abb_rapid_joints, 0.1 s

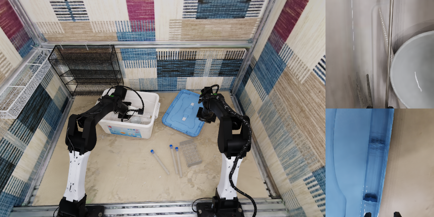R joints 1 119 95 -53 5 23, 450 -312 67, 21 -9 -97, -39 -92 0, 22. L joints -15 136 113 -42 9 86, 530 129 41, 34 -27 -90, -90 17 -39, 14. Camera -122 -53 886, 63 -2 -77, -3 -100 0
T_ROB_R: MoveAbsJ [0.5,119.2,94.7,-52.5,5.4,23.0], vmax, fine, tool0;
T_ROB_R: g_MoveTo 21.6;
T_ROB_L: MoveAbsJ [-15.1,135.9,113.1,-42.1,9.4,85.7], vmax, fine, tool0;
T_ROB_L: g_MoveTo 13.6;

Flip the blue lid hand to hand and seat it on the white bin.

T_ROB_R: g_MoveTo 22.1;
T_ROB_L: MoveAbsJ [-15.2,130.3,117.2,-52.1,9.6,85.4], vmax, fine, tool0;
T_ROB_L: g_MoveTo 19.0;
